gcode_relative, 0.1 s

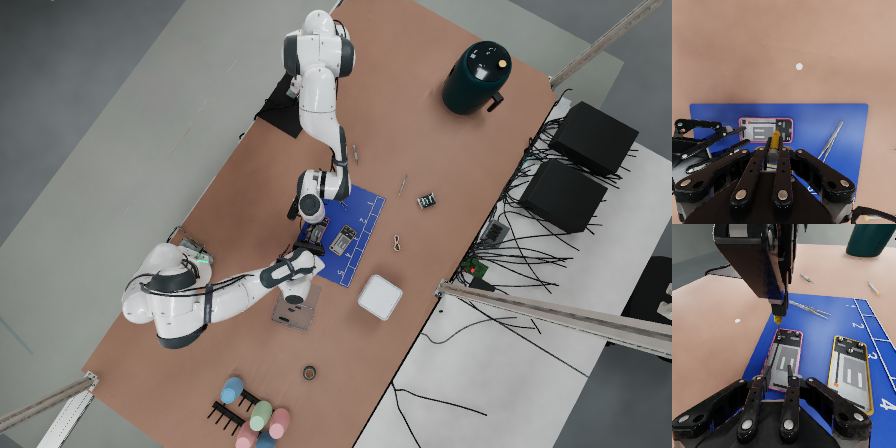R 368 -106 37, -25 65 -71, 93 36 0, 30. L 342 -27 106, 0 1 -100, -14 99 1, 14. Camera 513 -136 1423, -7 10 -99, 84 54 0

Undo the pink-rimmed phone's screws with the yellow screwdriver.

T1 G91 G1 X0.0 Y0.0 Z0.0 A0.0 B0.0 C0.0 S29.9
T2 G91 G1 X0.0 Y0.0 Z0.0 A0.0 B0.0 C0.0 S0.0
